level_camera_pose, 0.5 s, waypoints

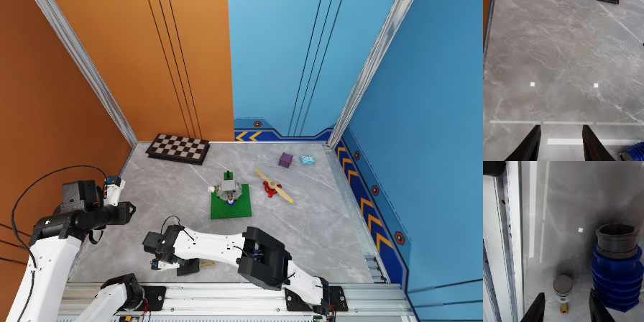R -181 756 154, 1 100 1, -17 -1 99, 44. L -403 607 292, 1 83 56, 100 -1 0, 43. Camera 796, -1 77 64, 100 1 0
R455689289501600501483499599044 L399652323501583556600499500043

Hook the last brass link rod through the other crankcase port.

R457694288503600500482500598044 L399652323501583556600499500044
